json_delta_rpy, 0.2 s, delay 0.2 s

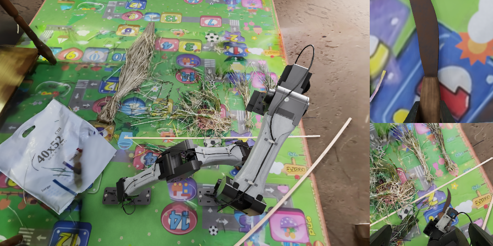R 240 -323 339, 46 -23 -86, -45 -89 -1, 92. L 148 -317 20, 17 -28 -94, -86 -52 -1, 23. Camera -117 -45 915, 47 0 -88, 1 -100 0

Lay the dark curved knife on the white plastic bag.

{"left": {"position": {"x": 0.3, "y": 14.5, "z": 28.3}, "rotation": {"roll": 0.7, "pitch": 0.2, "yaw": -0.1}, "grip": 0.00}}
